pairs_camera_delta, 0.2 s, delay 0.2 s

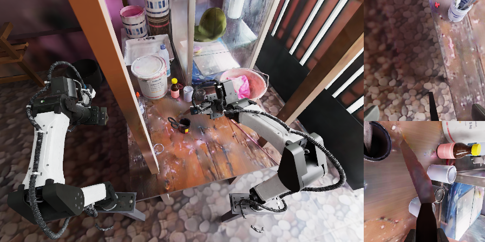R 111 -73 820, -37 -12 92, -19 -96 -20, 21. L -354 -12 716, -1 10 99, 100 1 1, 93. Camera 826, -1 -56 -83

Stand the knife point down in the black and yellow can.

R: position x=-8 y=-11 z=-5 rotation rx=-4.6 ry=+2.3 rz=-10.9 grip=-10 | L: position x=+0 y=+0 z=+0 grip=+1
